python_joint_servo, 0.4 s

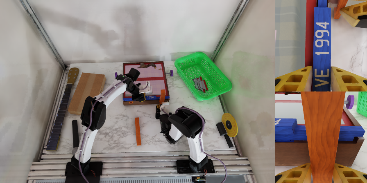R joints 38 119 22 81 34 9, 363 -152 43, 97 2 -23, 3 -100 2, 25. L joints -30 132 113 -51 29 52, 404 -36 89, 0 -56 -83, -100 -2 2, 20. Camera -104 1 986, 52 0 -85, -2 -100 -1
right.servo_j([0.660, 2.075, 0.381, 1.410, 0.595, 0.152])
right.gripper.move(0.025)
left.servo_j([-0.531, 2.298, 1.969, -0.897, 0.498, 0.914])
left.gripper.move(0.020)

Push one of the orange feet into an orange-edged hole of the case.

right.servo_j([0.650, 2.085, 0.399, 1.432, 0.587, 0.147])
right.gripper.move(0.014)
left.servo_j([-0.536, 2.299, 1.968, -0.936, 0.514, 0.913])
left.gripper.move(0.009)
